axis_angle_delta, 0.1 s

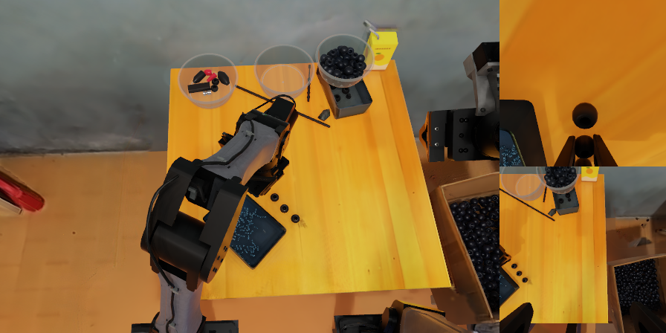R 274 -248 320, 50 0 -87, 0 -100 0, 92. L 320 35 18, 0 0 -100, 71 -70 -1, 18. Camera 8 59 834, 40 0 -92, -4 -100 -2

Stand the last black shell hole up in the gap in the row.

right rotation: 0.44 0.89 0.13 0.1; gripper: 9.2
left position: -0.1 0.1 0.0; rotation: 0.33 0.94 0.03 0.5; gripper: 1.5
